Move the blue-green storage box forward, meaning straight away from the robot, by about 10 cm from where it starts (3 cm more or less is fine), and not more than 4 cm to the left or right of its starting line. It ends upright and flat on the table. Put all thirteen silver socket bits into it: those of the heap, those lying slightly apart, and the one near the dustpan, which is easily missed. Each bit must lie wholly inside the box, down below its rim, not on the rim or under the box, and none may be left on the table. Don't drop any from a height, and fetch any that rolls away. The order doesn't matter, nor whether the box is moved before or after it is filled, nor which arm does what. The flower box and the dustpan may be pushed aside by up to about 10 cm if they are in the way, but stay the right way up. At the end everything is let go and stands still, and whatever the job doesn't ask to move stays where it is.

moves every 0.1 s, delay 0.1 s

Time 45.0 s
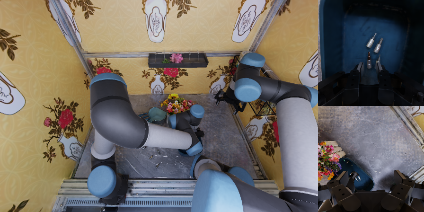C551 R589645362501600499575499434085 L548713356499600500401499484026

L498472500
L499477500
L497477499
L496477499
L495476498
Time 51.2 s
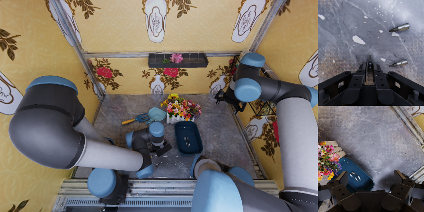C551 R589645362501600499575499434085 L497719333500600500417500445010

L500481500500500500490
L501477500
L501475500
L501480500
L501485501
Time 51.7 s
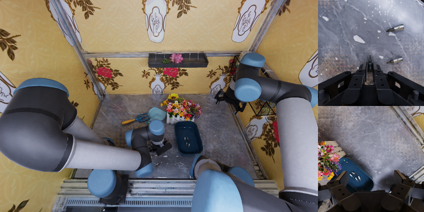C551 R589645362501600499575499434085 L496714333500600500416500445010

L501491501
L501495501
L502497501
L502498501
L501498501
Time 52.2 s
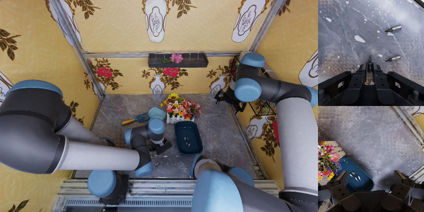C551 R589645362501600499575499434085 L496712333500600500416500445010

hold
hold
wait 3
L506498501500499500490
L524490505500495500490
L548480510500490500490
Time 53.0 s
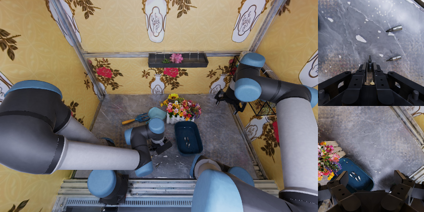C551 R589645362501600499575499434085 L497711333500600500417500445010

L575469514500485500490
L596460517499481500490
L609455517499478500490
L610455516499477500490
L600459513500479501490
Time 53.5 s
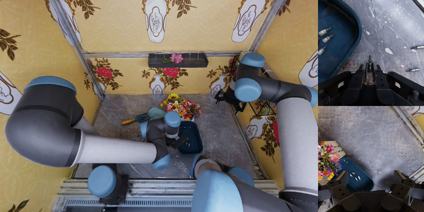C551 R589645362501600499575499434085 L519702338500600500426500432010

L579468509500483501490
L553479505500489501490
L532489502500494500490
L517495500500497500490
L508499499
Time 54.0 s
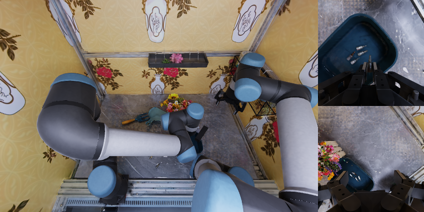C551 R589645362501600499575499434085 L541692341500600500438500421010

L504501499
L502502499
L501502499
hold
hold
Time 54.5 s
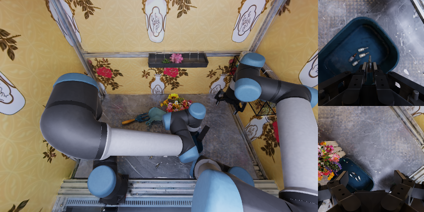C551 R589645362501600499575499434085 L542692341500600500439500421010

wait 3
L499505500
L499511500
L499517500
L499522500
L499524500
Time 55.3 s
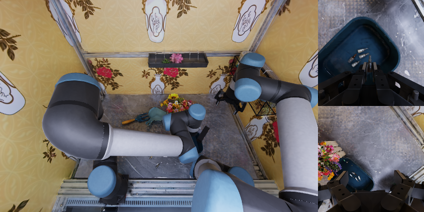C551 R589645362501600499575499434085 L543694340500600500439500421010

L499526500
L499526500
L498523500
L498523500
L498523500
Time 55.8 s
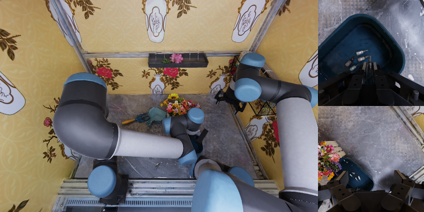C551 R589645362501600499575499434085 L543701340500600500439500421010

L498524500
L498525500
L499526500
L499526500
L498526500
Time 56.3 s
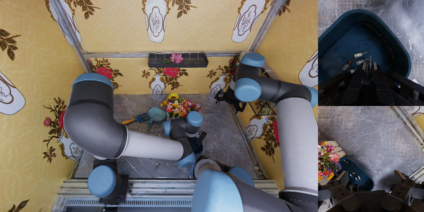C551 R589645362501600499575499434085 L543708340500600500439500421010

L498522500
L498518500
L498514500
L498509500500500501515
L498506500500500501515
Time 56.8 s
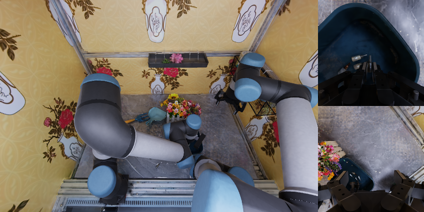C551 R589645362501600499575499434085 L543714340500600500439500421010

L498497500500500501515
L499490500500500500515
L499484500500500500506
L500478500
L500480500
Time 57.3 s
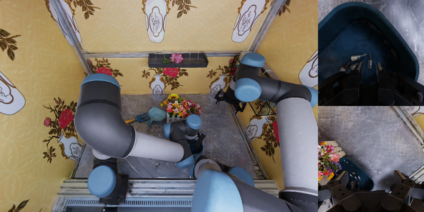C551 R589645362501600499575499434085 L542714340500600500439500421025

L499479500
L498478501
L498476501
L497475502
L496474502
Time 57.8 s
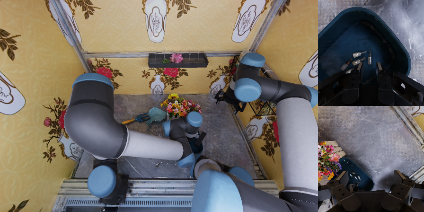C551 R589645362501600499575499434085 L542708340500600500439500421025

L495474503
L494474503
L493474504
L494479503
L496484503
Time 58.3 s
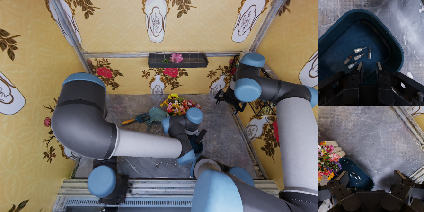C551 R589645362501600499575499434085 L541700341500600500439500421025

L497490502
L499494501
L499496501
L499497501
L500497501
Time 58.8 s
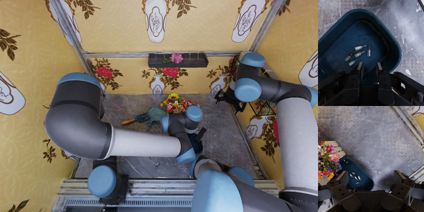C551 R589645362501600499575499434085 L540698341500600500439500421025

L500498501
hold
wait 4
L488503507
L459508524
L419515542
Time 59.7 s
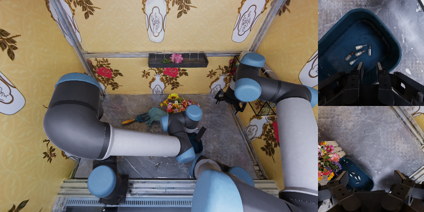C551 R589645362501600499575499434085 L539697342500600500439500421025

L384522552
L399519543
L393521536
L410517524
L434513515
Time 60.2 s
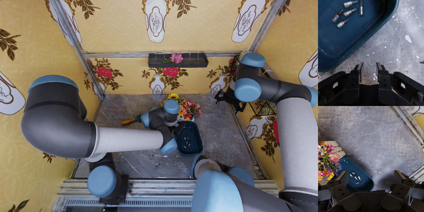C551 R589645362501600499575499434085 L512702355500600500439500421025

L457509508
L476505504
L488503501
L494502500
L497502499
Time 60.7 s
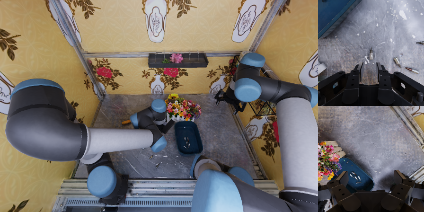C551 R589645362501600499575499434085 L499704358500600500439500421025

hold
hold
hold
L502499500
L502499500
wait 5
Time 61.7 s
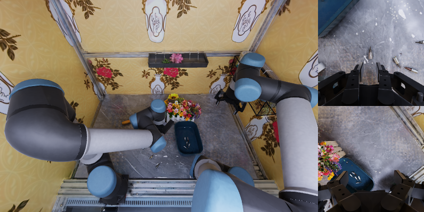C551 R589645362501600499575499434085 L498705358500600500439500421025

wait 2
L501507499
L501513499
L502518498
L502522497500499500500
L503524496
L503525496
L503525496
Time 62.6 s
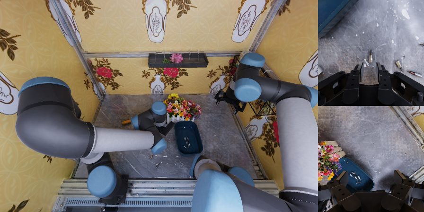C551 R589645362501600499575499434085 L499709358500600500439500421025

L502521497
L501521497
L500522498
L499520498
L499517499
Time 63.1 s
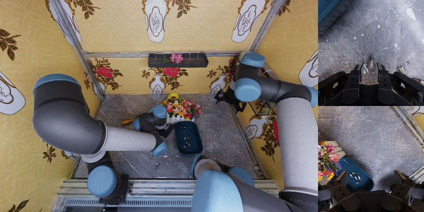C551 R589645362501600499575499434085 L500716357500600500439500420025

L498513499
L498509499
L498506499
L498504499499499500475
L499503499499499500475
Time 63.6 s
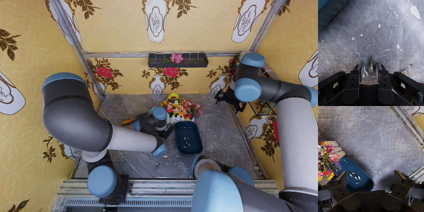C551 R589645362501600499575499434085 L500719357500600500439500420025

L499500499499499500475
L499498500500500500476
L499492500500500500490
L499486500500500500490
L499480500500500500490
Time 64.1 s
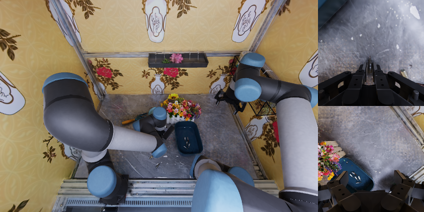C551 R589645362501600499575499434085 L500719357500600499440500420010

L500478501
L501476500
L503475500
L504474500
L505474500
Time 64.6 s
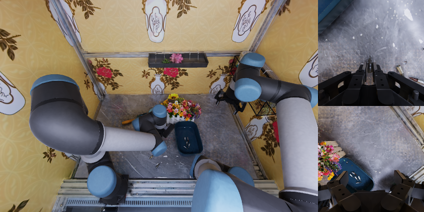C551 R589645362501600499575499434085 L500713356500600499440499420010

L504479500
L505479499
L507478498
L508477498
L509475497
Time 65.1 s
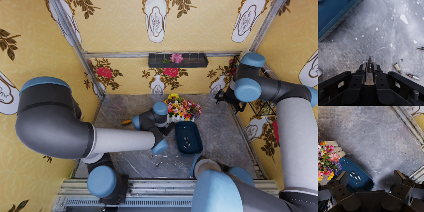C551 R589645362501600499575499434085 L501707356500600499440499420010

L508478498
L506484499
L504489499
L503493500
L502495500
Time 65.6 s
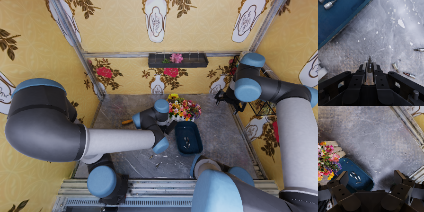C551 R589645362501600499575499434085 L503703355500600499440499420010

L502496500
L502497500
L501498500
hold
hold
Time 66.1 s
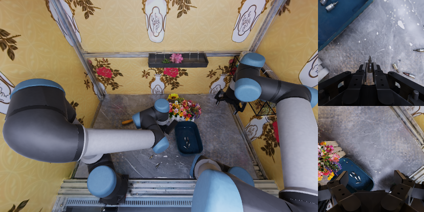C551 R589645362501600499575499434085 L503701355500600499440500420010

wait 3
L505500499500499500490
L520500496500496500490
L541499491500493500490
L563498484500489501490
L582498475500485501490
L593498467500483501490
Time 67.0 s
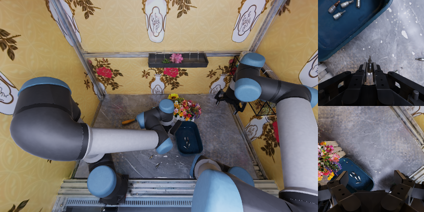C551 R589645362501600499575499434085 L512701354500600500444500417010

L595500461500482501490
L586501460500484500490
L568502466500487500490
L545502476500492500490
L526502485500495500490
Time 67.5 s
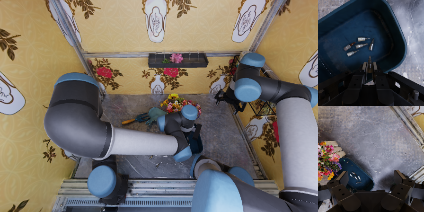C551 R589645362501600499575499434085 L537700343500600500459500409010

L513502492
L506502496
L503501498
L501501499
hold
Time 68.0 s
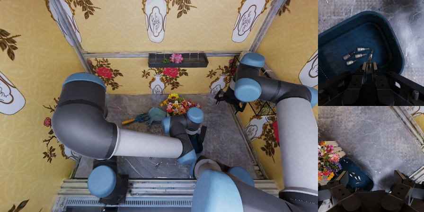C551 R589645362501600499575499434085 L542700341500600500461500408010

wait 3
L500506500
L500512500
L500518500
L499522500
L499524500
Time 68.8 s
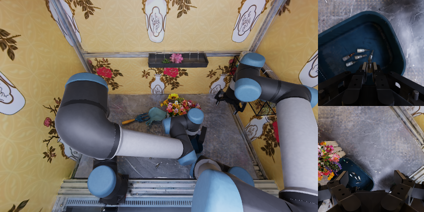C551 R589645362501600499575499434085 L543703340500600500462500408010

L499525500
L499526500
L499526500
L498521500
L498517500
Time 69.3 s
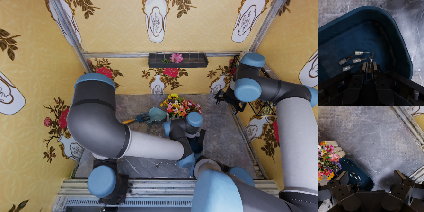C551 R589645362501600499575499434085 L543710340500600500462500408010

L498511500500500500515
L498506500500500500515
L499498500500500501515
L499490500500500501515
L499484500500500501507
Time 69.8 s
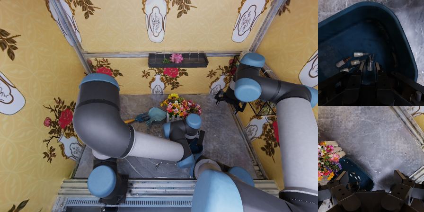C551 R589645362501600499575499434085 L542713340500600500462500408022

L500478500
L499475500
L498473500
L498473501
L498478501
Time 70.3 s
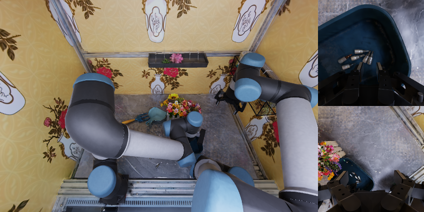C551 R589645362501600499575499434085 L542708340499600499462499408026

L497478501
L496478501
L494476501
L495479501
L496484502
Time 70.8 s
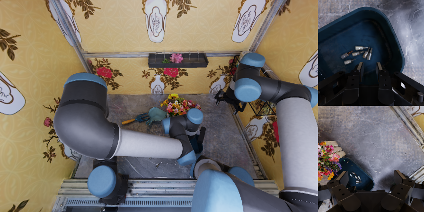C551 R589645362501600499575499434085 L541702340499600499462499408026

L498489502
L499493502
L500495501
L500496501
L500497501
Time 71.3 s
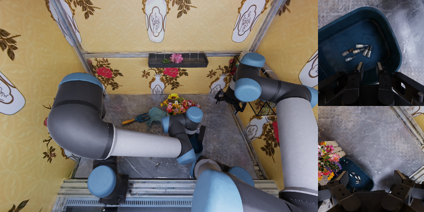C551 R589645362501600499575499434085 L540699340499600499462499408026

L500498501
hold
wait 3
L488502503500499500500
L455507512500494500500
L411514519500489500500
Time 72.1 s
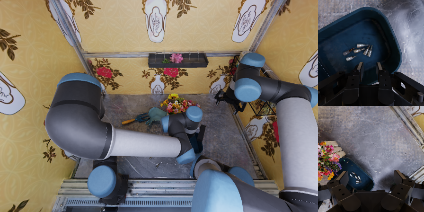C551 R589645362501600499575499434085 L539698341500600500462500408026

L368523521500483500500
L384521516500486500500
L369527509500484500500
L372529500500484500500
L400524497500487500500
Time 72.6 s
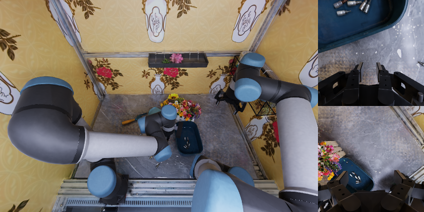C551 R589645362501600499575499434085 L508703347500600500475500403026

L417521494500489500500
L447515494500493500500
L468510495500496500500
L482506497
L491504498
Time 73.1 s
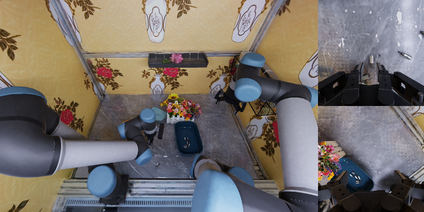C551 R589645362501600499575499434085 L485709346500600500485500401026

L495502498
L497502499
L498501499
hold
hold
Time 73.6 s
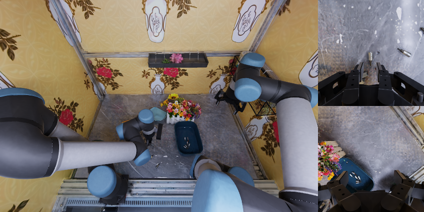C551 R589645362501600499575499434085 L483709345500600500486500401026

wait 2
L503505500
L505511499
L507517499500501500500
L508520499
L507518499
L505518499
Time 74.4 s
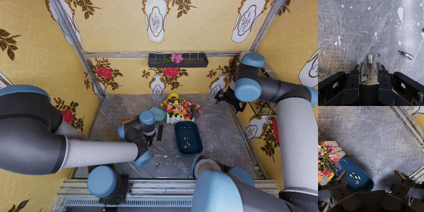C551 R589645362501600499575499434085 L485713345500600500485500401026

L503518499
L502518499
L501516499
L501513499
L500510499
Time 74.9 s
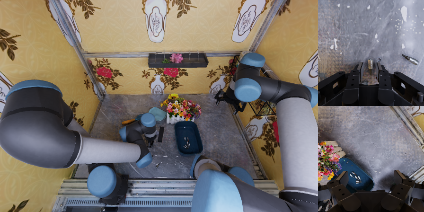C551 R589645362501600499575499434085 L486718345500600500485500401026

L500507499
L500505500
L500503500500501500474
L501502500500501500474
L500500500500501500474
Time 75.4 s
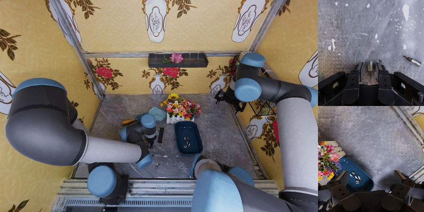C551 R589645362501600499575499434085 L486719345500600500485500401025

L500498500500500500475
L500492499500500500490
L500486499500500501490
L501481500500500500490
L501477500
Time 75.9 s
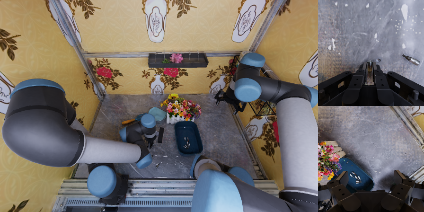C551 R589645362501600499575499434085 L485718345500600500484500401010

L502477500
L502482500
L502488501
L502492501
L502496501
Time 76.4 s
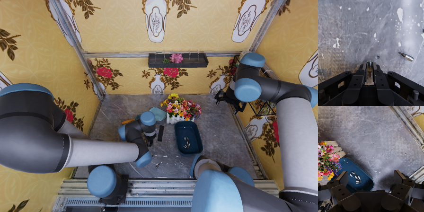C551 R589645362501600499575499434085 L485713345500600500484500401010

L502497500
L501498500
L501498500
hold
hold
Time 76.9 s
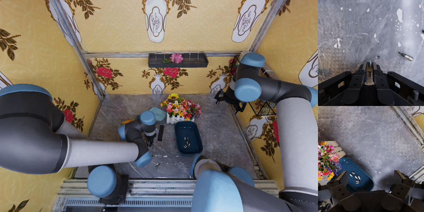C551 R589645362501600499575499434085 L486712345500600500484500401010

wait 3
L508498502500502500490
L528491507500506500490
L557481513500512501490
L589471518500519501490
L616464519500525501490
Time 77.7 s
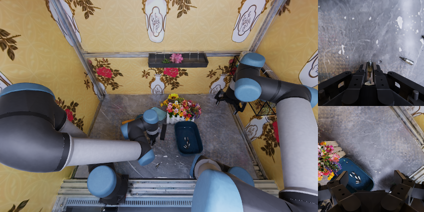C551 R589645362501600499575499434085 L489711346501600500482500402010

L597470515500521501490
L606469511500523500490
L606470506500523500490
L603471502500523500490
L587476500500519500490
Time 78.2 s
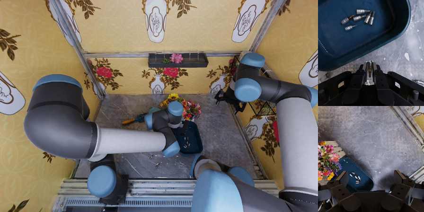C551 R589645362501600499575499434085 L523700351500600500458500409010

L560484498500514501490
L536492498500508501490
L519497499500504501490
L509500499
L504501500
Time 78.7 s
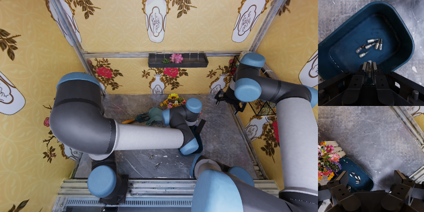C551 R589645362501600499575499434085 L541695350500600500446500416010

L501502500
hold
hold
hold
hold
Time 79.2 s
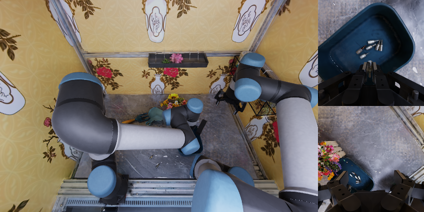C551 R589645362501600499575499434085 L542695350500600500446500416010

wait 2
L500506500
L500512500
L500517500
L500521500
L499523500
L499524500
L499525500
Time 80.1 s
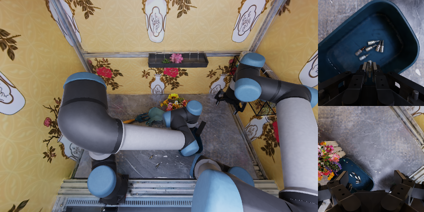C551 R589645362501600499575499434085 L542700350500600500446500416010

L499525500
L499525500
L499525500
L500526500
L500525500
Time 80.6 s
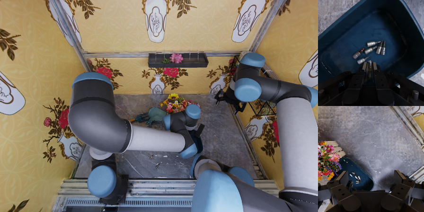C551 R589645362501600499575499434085 L542707350500600500446500416010

L500521500
L499516500
L499510500500500500516
L499506500500500500516
L499497500500500500516
